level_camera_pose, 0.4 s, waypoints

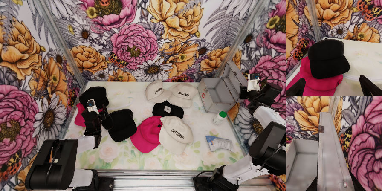R 607 535 519, 27 30 92, 94 -27 -19, 41. L -295 648 445, -30 22 93, 95 2 30, 93. Camera 795, 0 76 64, 100 0 0
R652634380527530592594473481041 L426662361470522593595502530093

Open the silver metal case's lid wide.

R654634379523532592597484481038
